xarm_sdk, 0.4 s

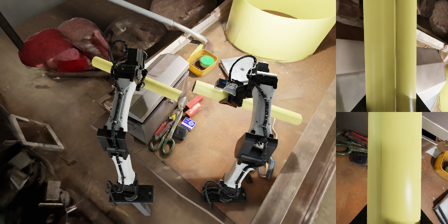R 368 -205 300, 38 57 -73, 93 -26 27, 54. L 454 192 322, 62 9 -78, 74 -40 54, 50. Camera -192 16 997, 56 3 -83, 2 -100 -3
right.set_servo_cartesian([367.9, -205.1, 299.6, 159.5, -38.6, 87.5])
right.set_gripper_position(487)
left.set_servo_cartesian([454.2, 191.7, 321.8, 145.0, -18.4, 73.8])
left.set_gripper_position(453)

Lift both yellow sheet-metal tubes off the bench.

right.set_servo_cartesian([346.2, -186.9, 300.5, 160.6, -38.3, 91.8])
right.set_gripper_position(118)
left.set_servo_cartesian([456.5, 211.7, 349.9, 138.5, -19.3, 80.1])
left.set_gripper_position(361)
